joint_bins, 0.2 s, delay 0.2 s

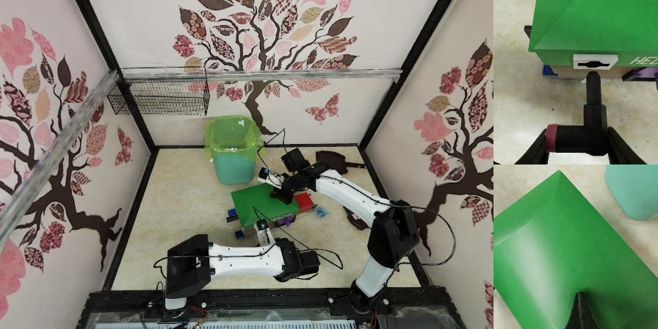R joints 31 101 84 -47 -20 -32, 337 -38 158, 19 50 -84, 93 -37 -1, 0. L joints -80 107 80 -70 -39 -101, 155 9 112, 61 20 -76, 31 -95 -1, 55. Camera -124 62 889, 64 0 -76, -2 -100 -1

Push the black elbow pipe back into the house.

128 128 127 130 129 128 0 128 128 128 128 128 128 37
